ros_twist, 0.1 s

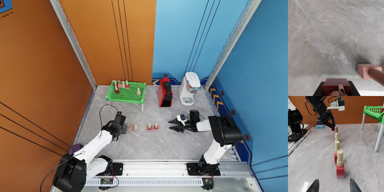R 264 -121 97, 1 100 -8, 100 -1 -3, 42. L 255 243 73, 52 4 -86, 1 -100 -4, 32. Camera -124 66 892, 64 0 -77, 0 -100 -1

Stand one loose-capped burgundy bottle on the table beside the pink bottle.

right_twist: {linear: {x: 0.000, y: 0.000, z: 0.000}, angular: {x: 0.00, y: 0.00, z: 0.00}}
right_gripper: {position: 0.042}
left_twist: {linear: {x: 0.000, y: 0.002, z: -0.091}, angular: {x: 0.04, y: 0.01, z: -0.01}}
left_gripper: {position: 0.000}
